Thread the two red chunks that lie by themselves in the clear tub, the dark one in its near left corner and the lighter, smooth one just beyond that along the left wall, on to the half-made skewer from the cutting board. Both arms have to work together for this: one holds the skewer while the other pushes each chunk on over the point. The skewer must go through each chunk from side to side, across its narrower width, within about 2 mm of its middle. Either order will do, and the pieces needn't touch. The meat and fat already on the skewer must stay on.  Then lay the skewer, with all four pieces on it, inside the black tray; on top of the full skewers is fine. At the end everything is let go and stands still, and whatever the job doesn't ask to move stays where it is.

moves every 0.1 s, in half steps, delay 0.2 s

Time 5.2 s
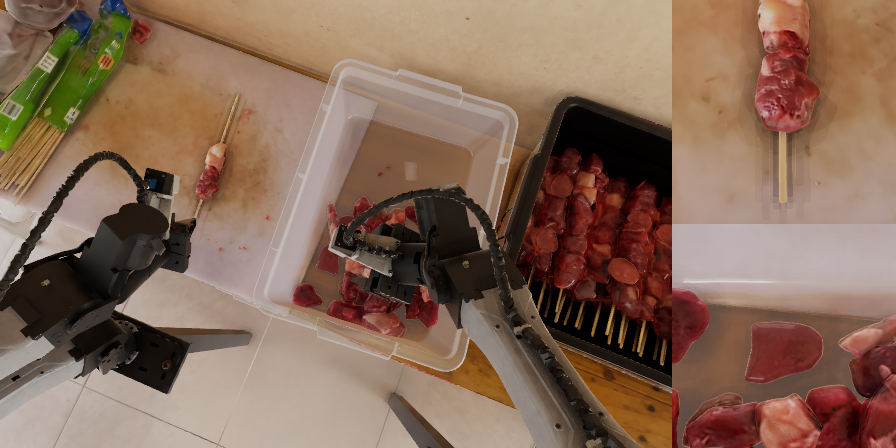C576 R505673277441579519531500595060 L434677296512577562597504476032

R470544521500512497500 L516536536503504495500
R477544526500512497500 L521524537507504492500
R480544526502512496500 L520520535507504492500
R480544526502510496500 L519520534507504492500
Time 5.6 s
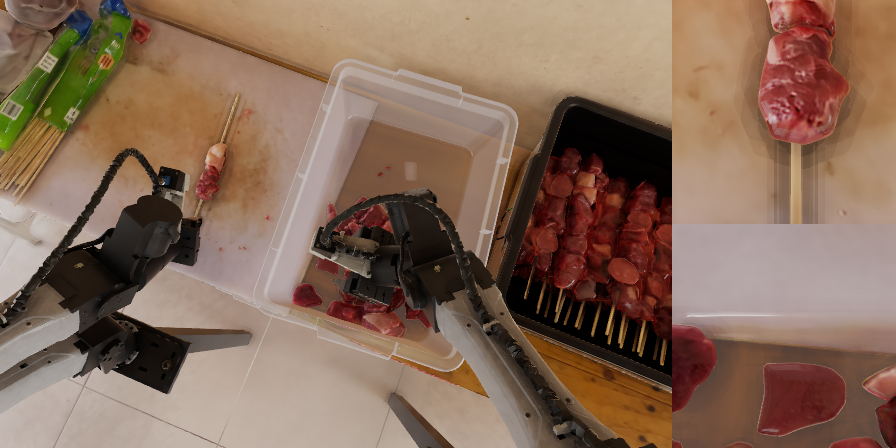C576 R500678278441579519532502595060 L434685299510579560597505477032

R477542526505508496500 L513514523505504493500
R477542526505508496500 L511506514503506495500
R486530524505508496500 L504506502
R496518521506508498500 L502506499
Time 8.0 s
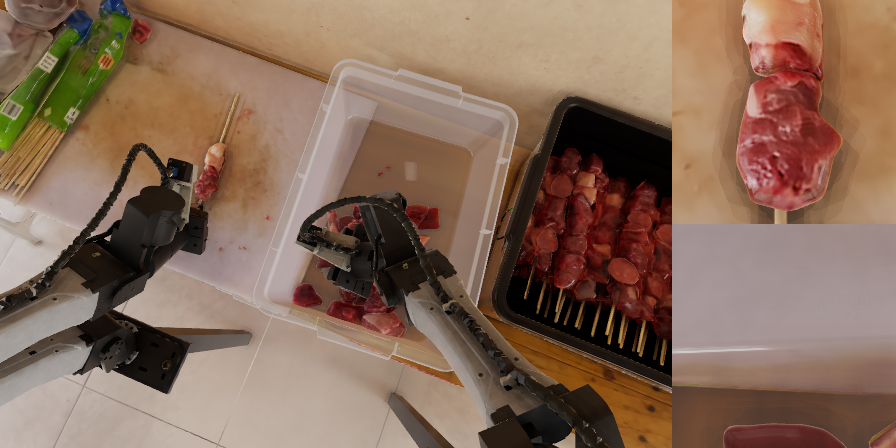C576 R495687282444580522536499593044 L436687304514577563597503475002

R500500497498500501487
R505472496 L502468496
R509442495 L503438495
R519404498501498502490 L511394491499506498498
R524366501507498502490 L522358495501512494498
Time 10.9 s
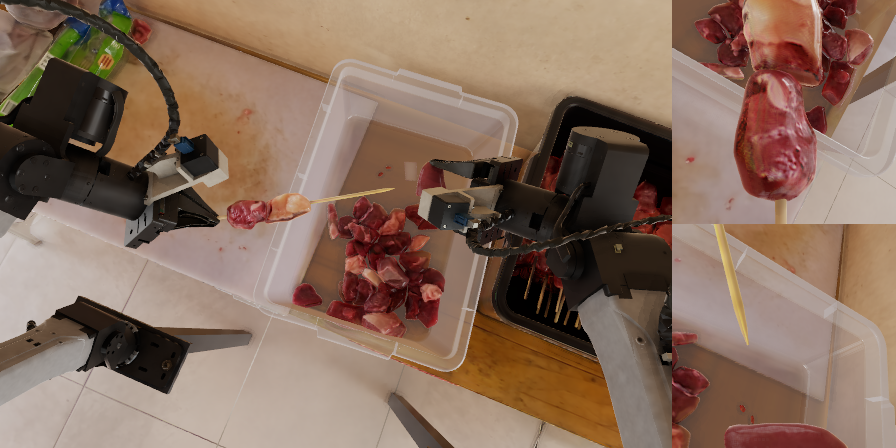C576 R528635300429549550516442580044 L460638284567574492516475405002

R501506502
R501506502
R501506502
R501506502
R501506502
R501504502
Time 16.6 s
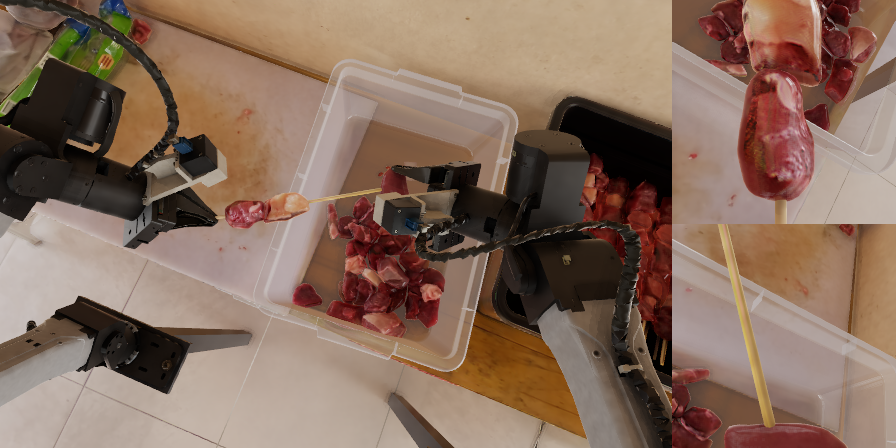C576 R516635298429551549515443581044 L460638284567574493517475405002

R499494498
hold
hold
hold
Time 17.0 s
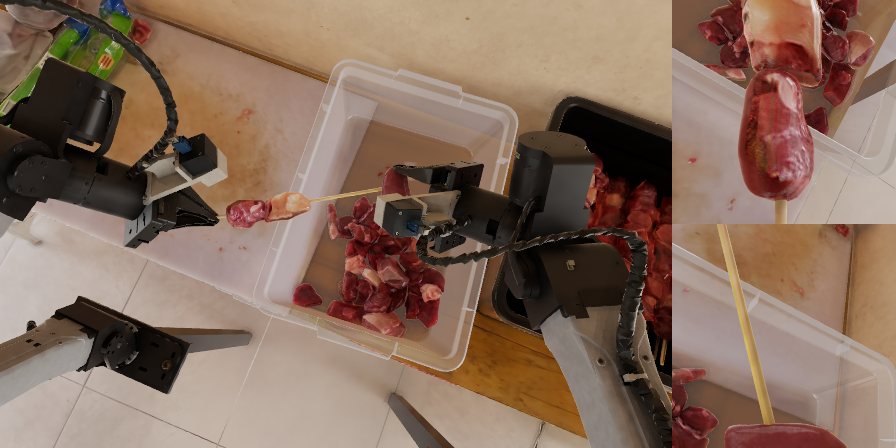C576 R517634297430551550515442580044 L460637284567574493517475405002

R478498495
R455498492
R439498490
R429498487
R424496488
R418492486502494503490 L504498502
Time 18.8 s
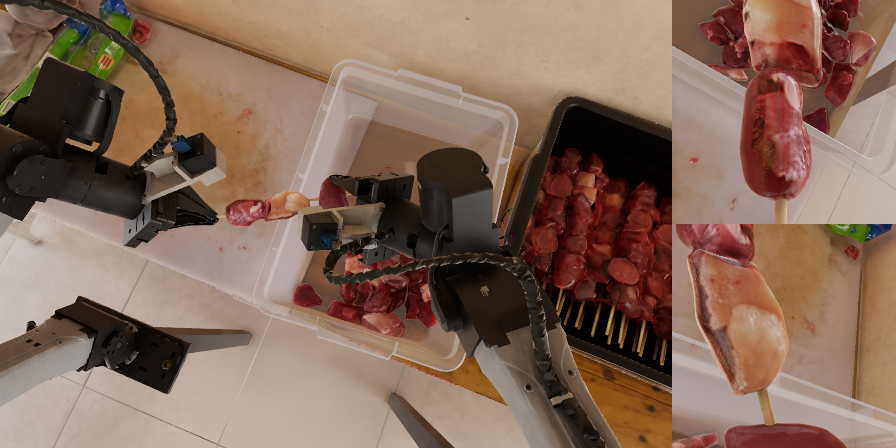C576 R496634294431552550515442580044 L460637285568573493517475405002

R496498498
hold
hold
hold
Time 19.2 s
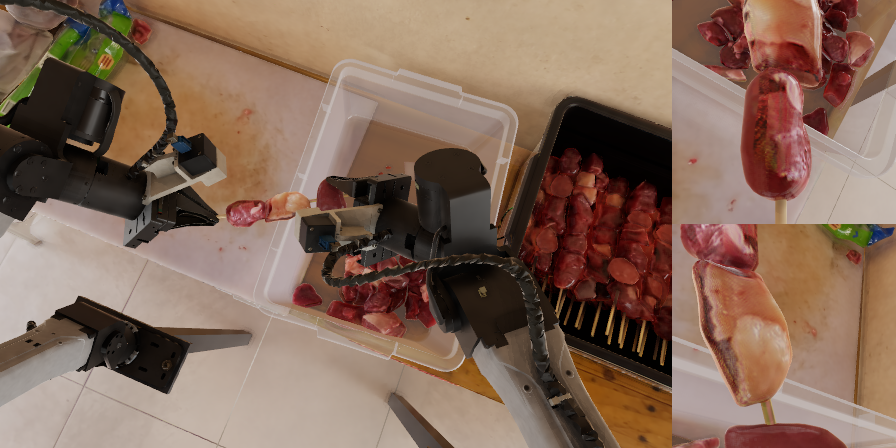C576 R496634294430551550514442580044 L460637284568573492516475405002

R500500503500500500525
R500500503500500500525
R501502504502502499518
R513504513502508496500
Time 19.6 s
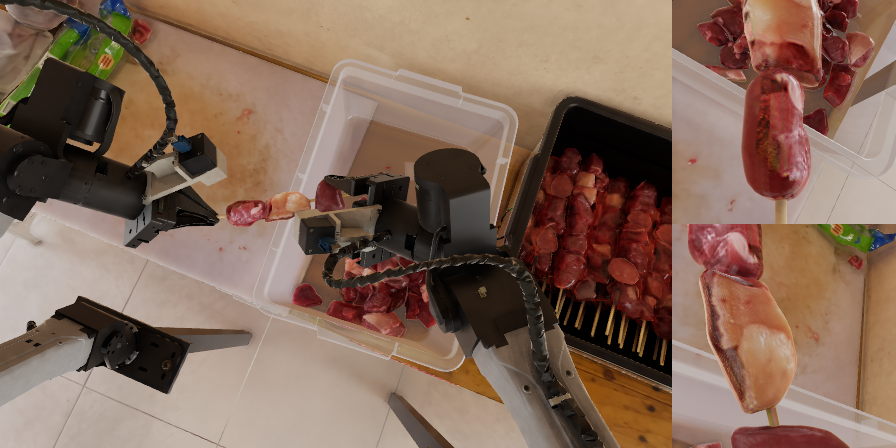C576 R493633292427550547512443581067 L460637285568573493518475405002

R517506515502508496500
R517506515501508494500
R528484493501508494500
R537462473502506496500
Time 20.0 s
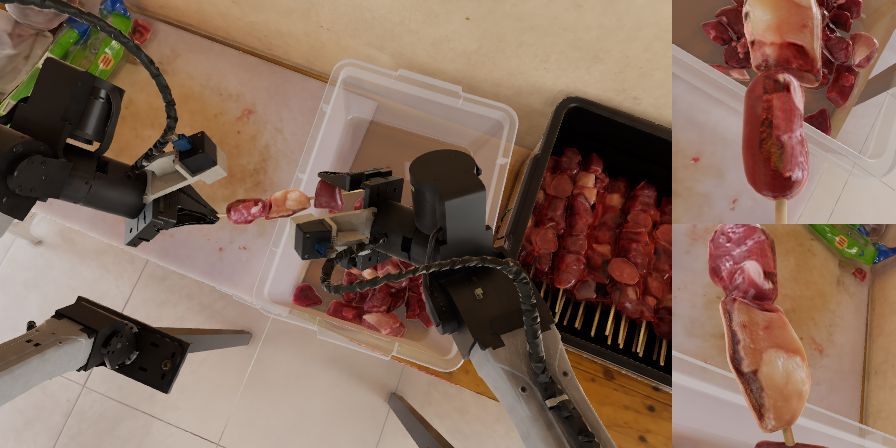C576 R493633292427550547512442581067 L460637285567574493518475405002

R547452453490518497500
R550442435479528499500
R537474440460546501500 L490500503501486502498
R525514455442560500500 L481500508501470502498
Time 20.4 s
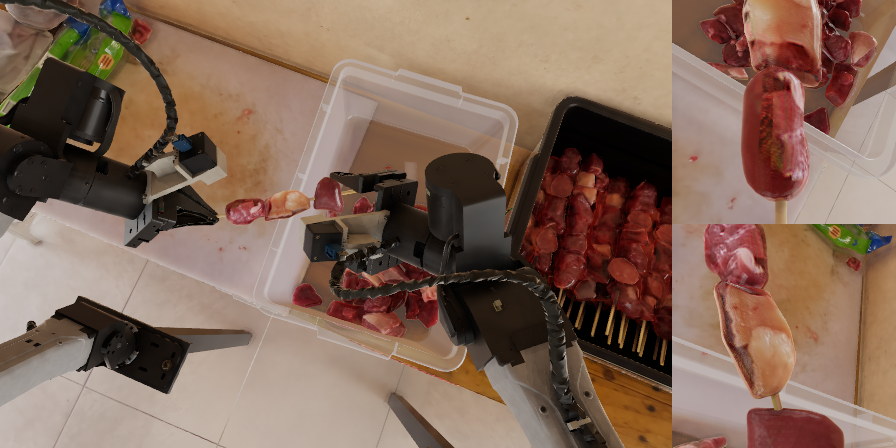C576 R498626288430551551517443581067 L460637285567574493518474405002

R517548466430570502500 L467500510500448500498
R516560469424576501500 L457502516500430500498
R522562473423582499488 L459504522497428500498
R521564475423584499488 L464504528497430500498
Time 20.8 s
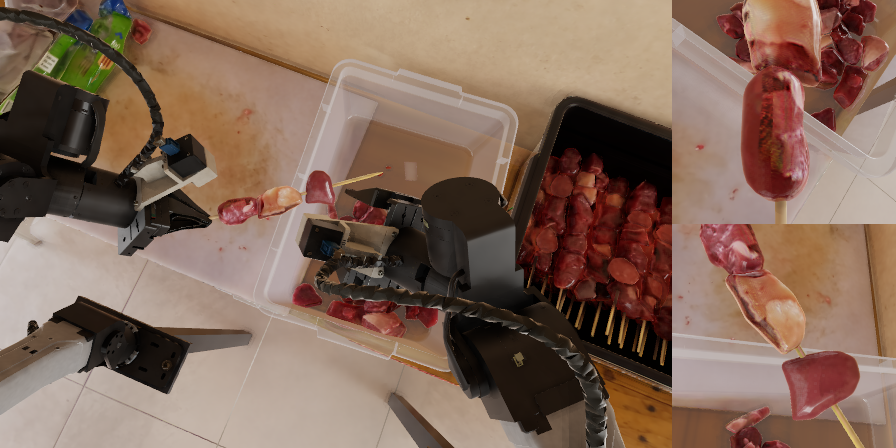C576 R500628282446565553545469584065 L455637284566574508538477410002

R523566471423584499493 L478504530497450500498
R522568467423584497500 L487506528497466500498
R520570464423584497500 L496504524499480498498
R516570459423584497500 L499504521502488499498
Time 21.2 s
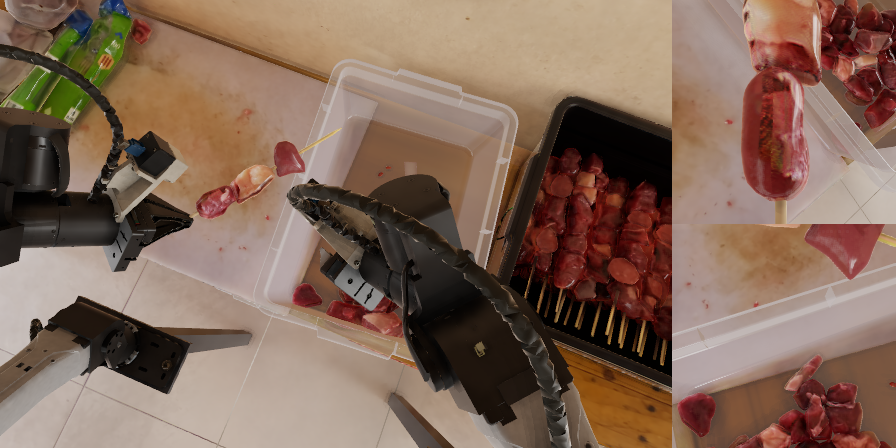C576 R502635279462580546571494570056 L451637285563575521555476420002

R511580456423584497500 L499504518502490499498
R506586452423582497500 L500504516502492499498
R492598451426580497500 L500504513502494499498
R480606449426578497500 L500502510
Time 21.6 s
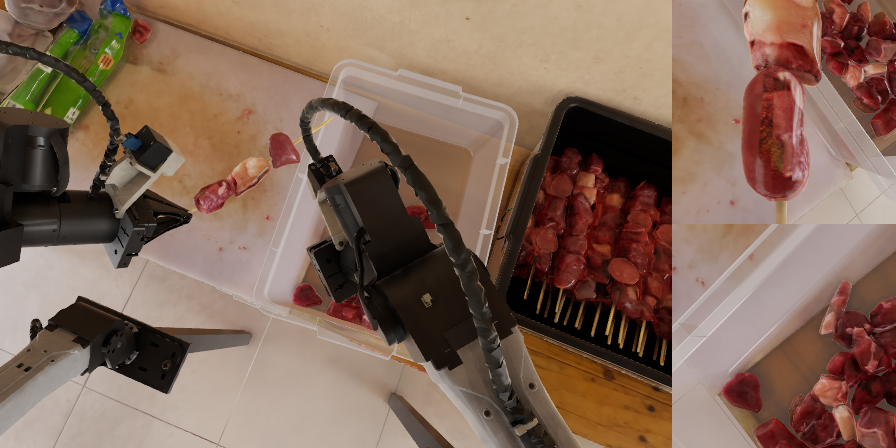C576 R501647274476594525594515531056 L451637286562575523559475423002

R468612449432572498500 L501500507
R458612454438568498500
R458602457443560499500
R459592461449556500500
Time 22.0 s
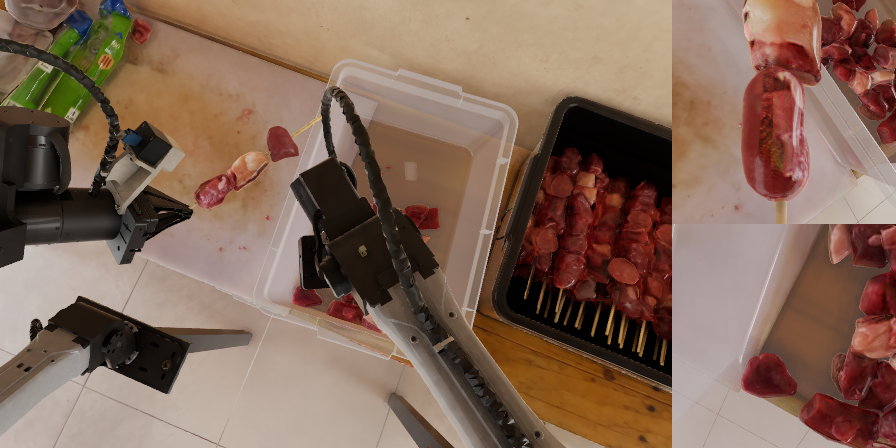C576 R496662268482598504598518496056 L451637288562574525560476424002

R472558471466538502500
R485526481480524500500
R496506485490512500500
R502502486493504498500
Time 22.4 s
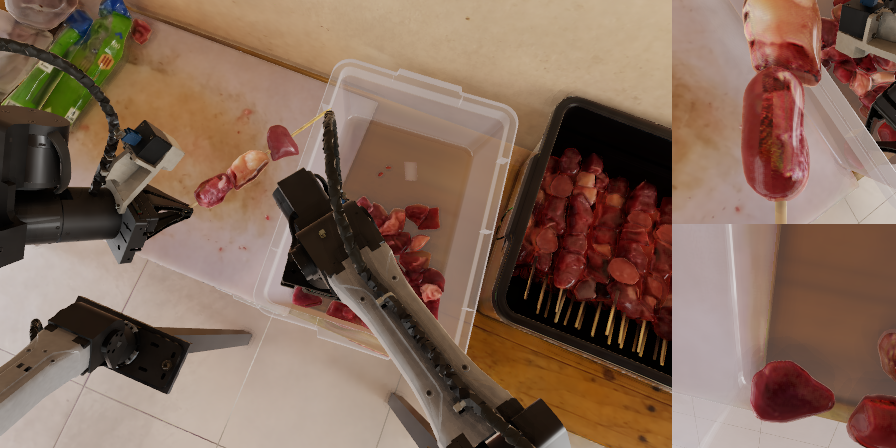C576 R490673264480597490594516470056 L451637288562574525560476424002

R503504485493502498500
R505504483493500495500
R506504485495498497500
R506504488
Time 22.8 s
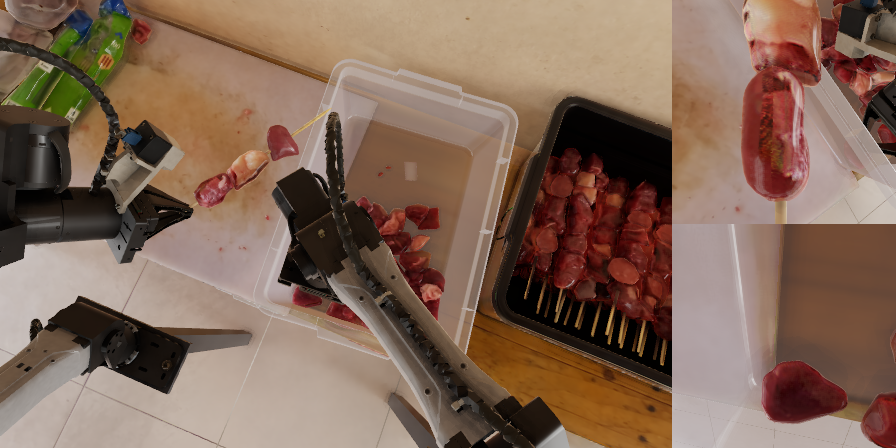C576 R489673264479597490593517468056 L451637288562574525560476424002

R507504489
R505504491
R507504492
R505504493
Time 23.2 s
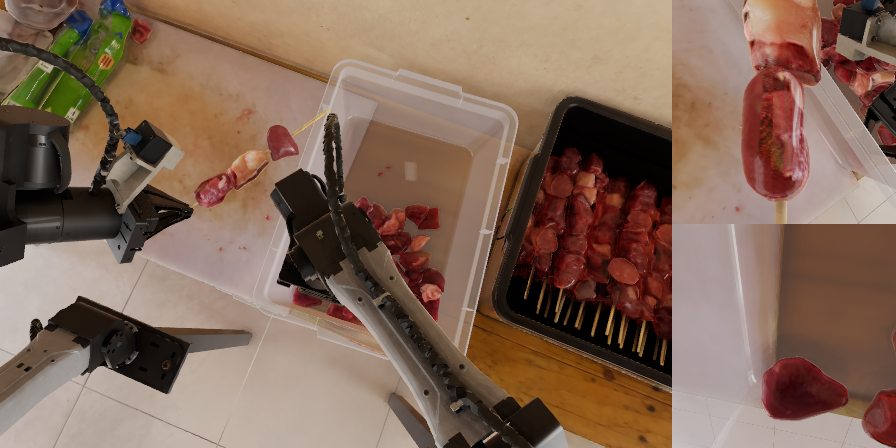C576 R489673263480597489594516468056 L451637288562574525560476424002

R503502495
hold
hold
hold
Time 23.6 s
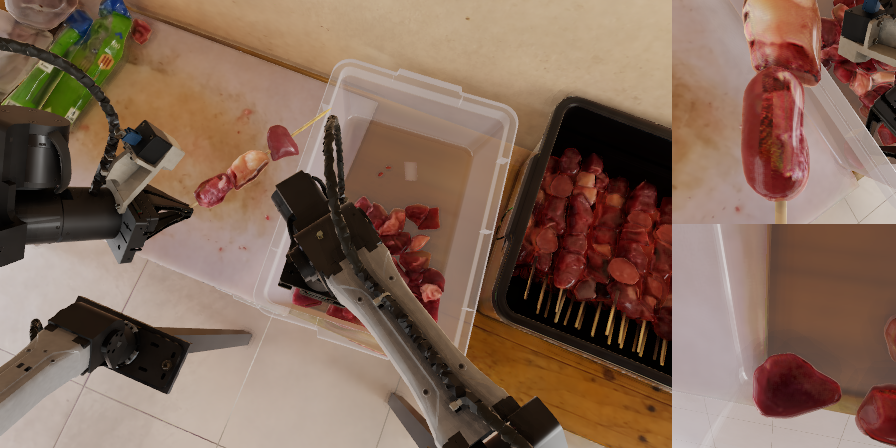C576 R490674263481597488594515468056 L451637288562574525560476424002

hold
R500514497493500501500
R501530494486500501500
R499540493486500501500
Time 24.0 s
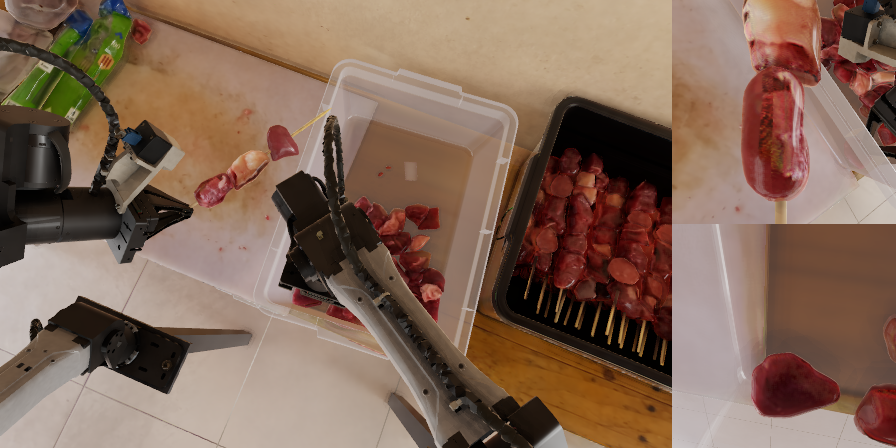C576 R490674262481597488594515469056 L451637288562575525560476424002

R498548494487500500500
R495544497493500501500
R492540499
R490540503
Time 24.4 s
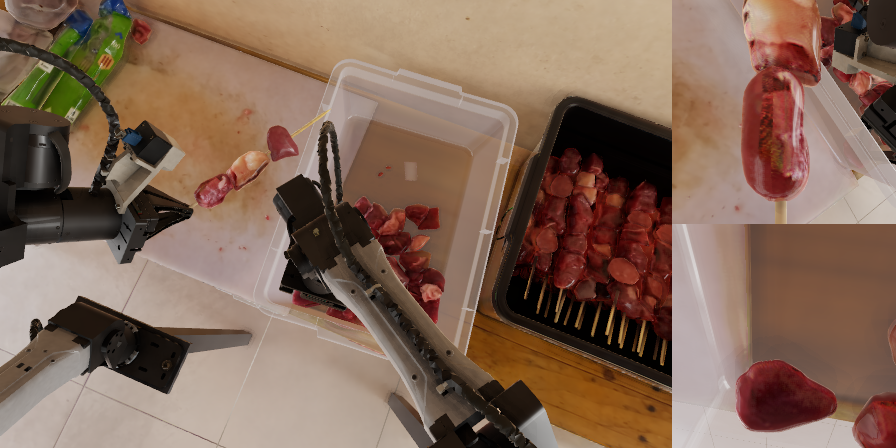C576 R490679260481596481594512469056 L451638287562575525560475424002

R487542503
R488534504
R489524506
R491514507
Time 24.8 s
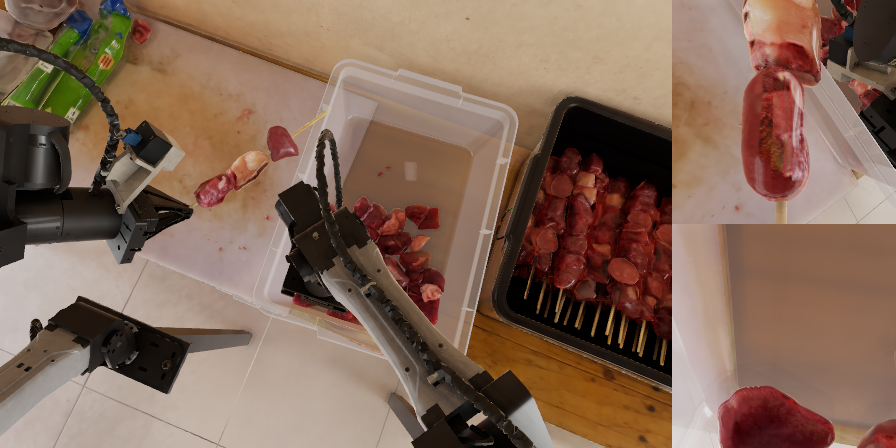C576 R489683259481596481594512469056 L451638287562575525560475424002

R493512508
R494512505
R495512504
R497510502
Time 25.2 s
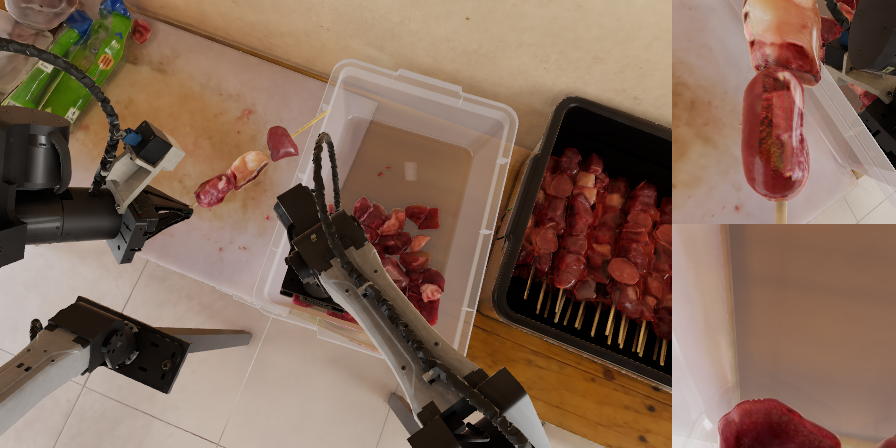C576 R489684260481596481594513469056 L451638287562575525560475424002

R497506502
hold
hold
hold
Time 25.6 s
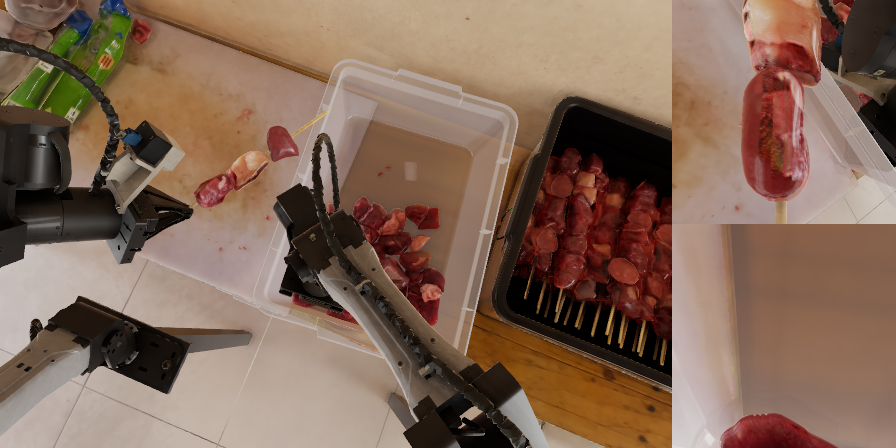C576 R489685260480596481594513469056 L451638287562575525560475424002

hold
hold
R501498502500500500495
R501498502500500500495
R501498502500500500491
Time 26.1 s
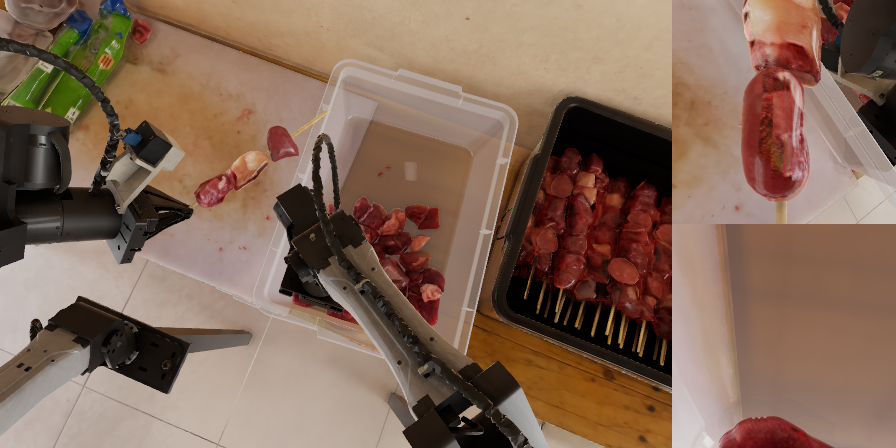C576 R488685260480596481594513468053 L451638287562575525560475424002

R501498502500500500491
R501498502500500500491
R501498502502500499491
R501500502502500499491
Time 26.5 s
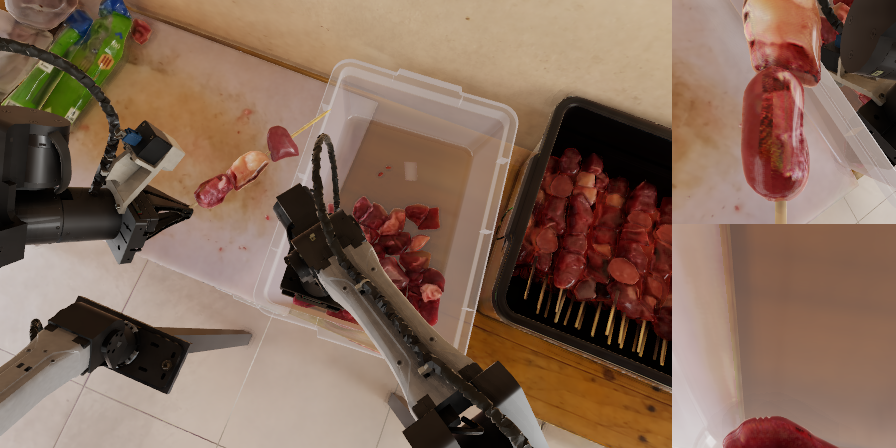C576 R488685260480596481594513468045 L451638287562575525560475424002

R501500502502500499491
R501498502502500499495
R501498502500500500495
R509474508500500500495
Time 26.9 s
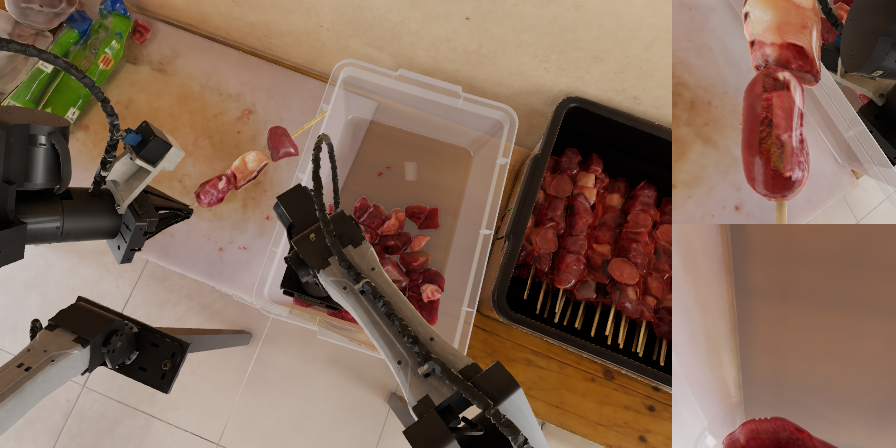C576 R488685260480596481594513468043 L451638287562575525560475424002

R517450515500500500506
R530422525504496499500
R542406528507492499500
R564390526521478501500
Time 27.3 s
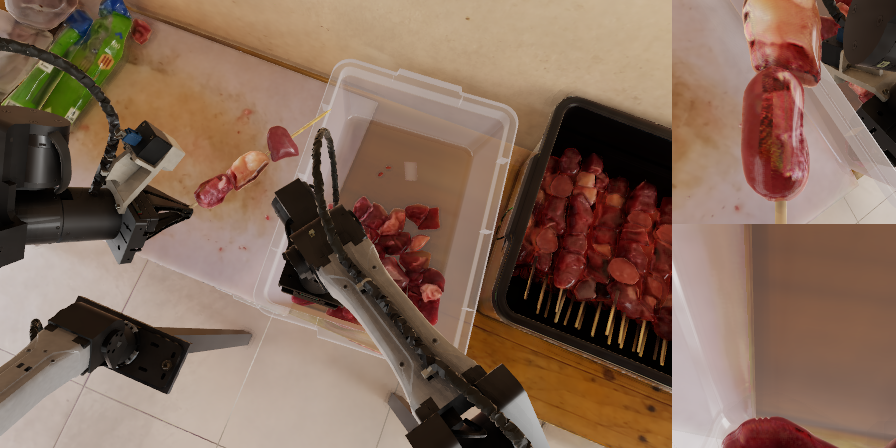C576 R489679263479596482594514468043 L451638287562575525560475424002

R579376522535464503500
R589364522548448503500
R592356529557436504500
R595378537555426495500 L506500498500508500498
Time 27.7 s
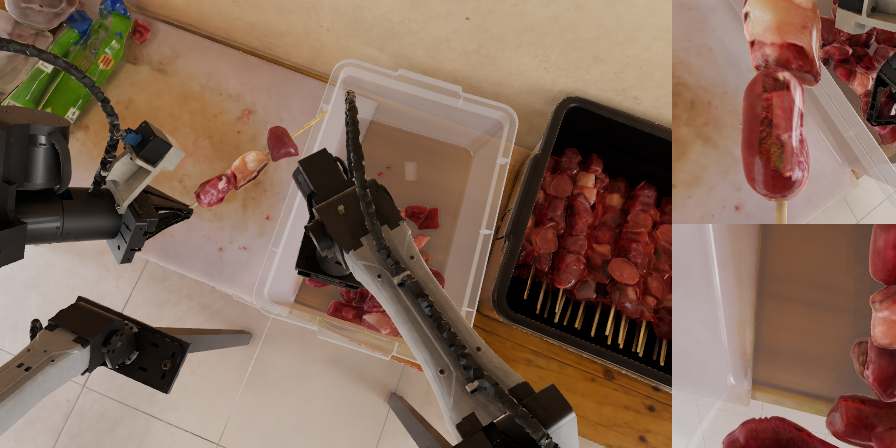C576 R498666269479597491596519480043 L451638287562575525560475424002

R595400543551418488500 L509500495500516500498
R591422548547412478500 L518498494502528499498
R588432547543408474500 L523494490503536498498
R584438548541406468500 L529486488505544496498
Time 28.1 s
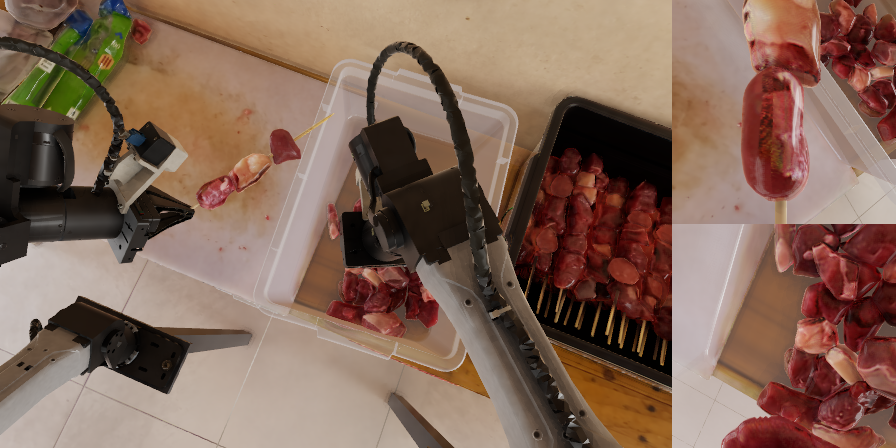C576 R513651277482598508597517517043 L451639287562576520556475421002

R582448550537406463500 L533478487507550492498
R584460551535408460500 L534478486507552492498
R583472554531408458500 L532480482505550493498
R576476555529410459500 L528482481505546493498
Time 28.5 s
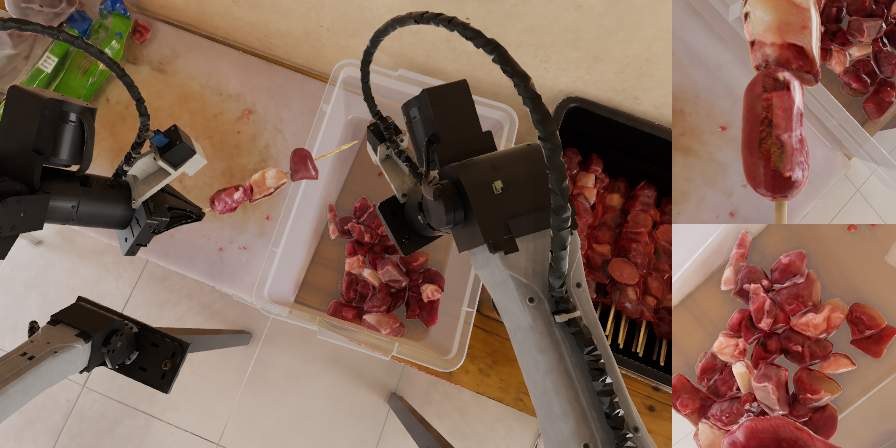C576 R528640288491597523579493561043 L456640287565576505537474411002

R566474555531410458500 L527480479504540492498
R523478538530420466500 L520482480502530493498
R485480530530428474500 L514482482501520494498
R476484519523450484500 L510482484501512494498
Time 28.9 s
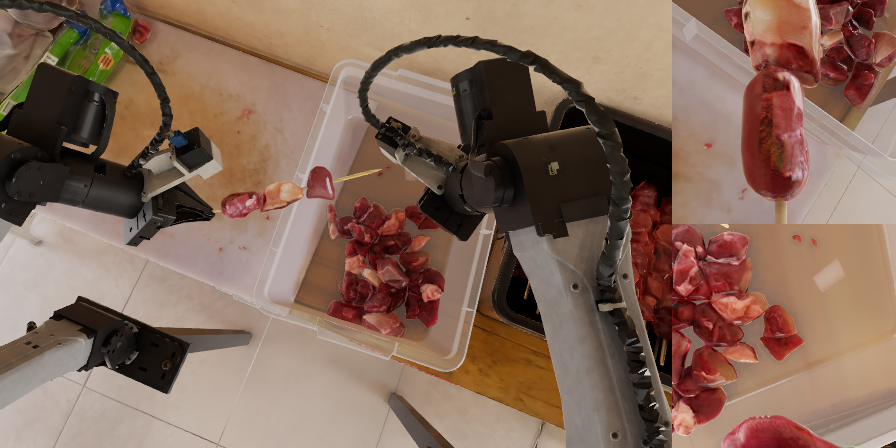C576 R537638295496595530552476582043 L458640287566575497523475406002

R479476512519468492500 L510482487501508494498
R490464510519484498500 L510484487498508494498
R498464507517492499500 L510484487498506494498
R498466504516494500500 L508486491499506496498
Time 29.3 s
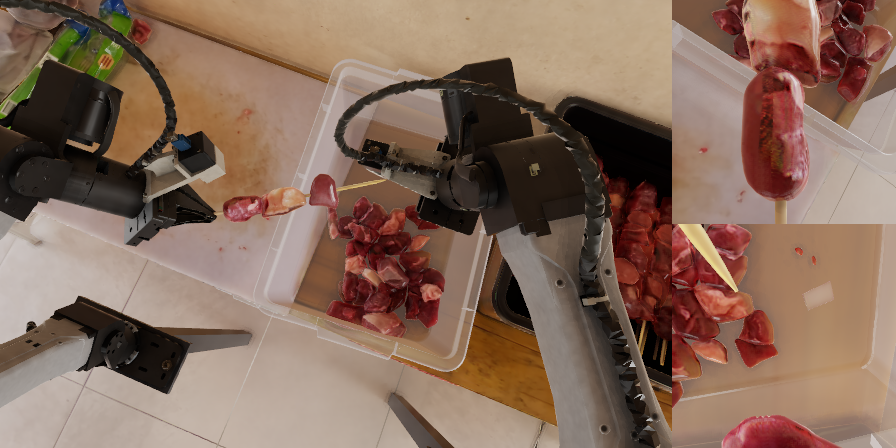C576 R534640297496595532533471590043 L459639286566575495520476405002

R498468501514496502500 L505492493
R498472501511496501500 L502496496
R497484502507498502500
R497498502
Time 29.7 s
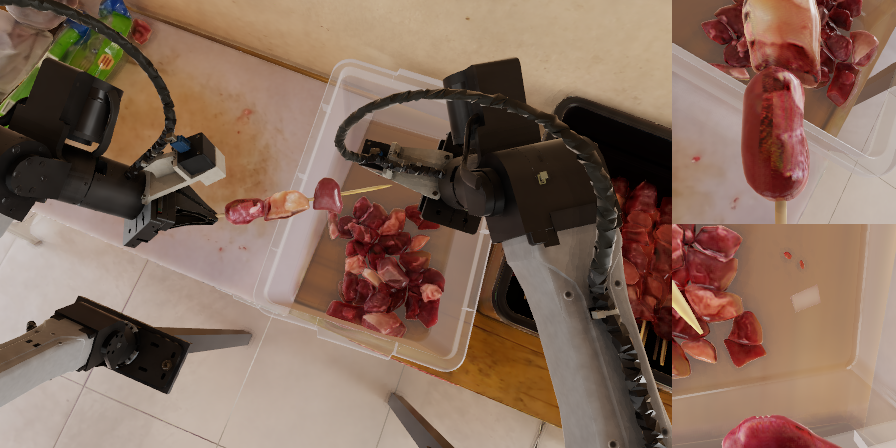C576 R534635298495592538531465588043 L460637285567574493517475405002

R498506501
R498508501
R497508500
R497506500
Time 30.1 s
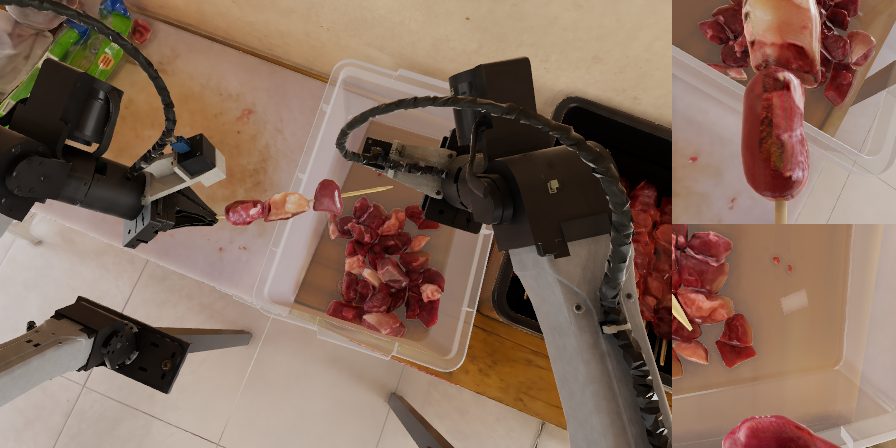C576 R534635298495592539531464588043 L460637285567574493517475405002

R499504498
R499504498
R498504501
R500504500
R500504500
R484510500
R472514499
R474514500
R484510502
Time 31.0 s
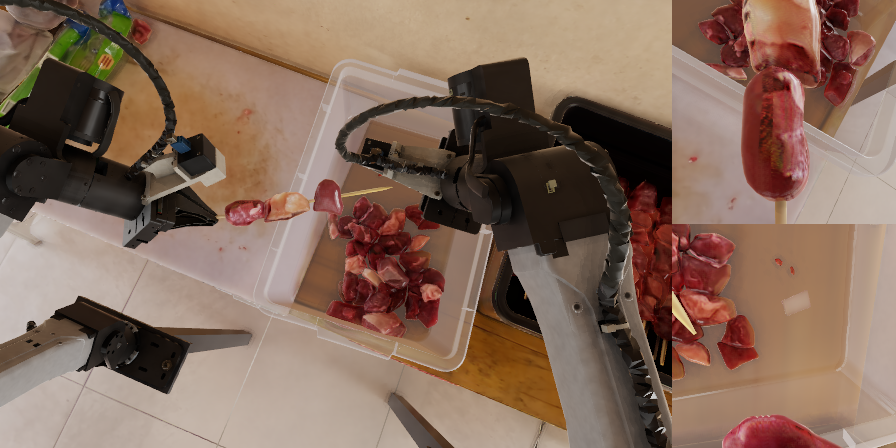C576 R532635298494592539530465588043 L460637285567574493517475405002

R499508506
R504506505
R504506505
R504506505
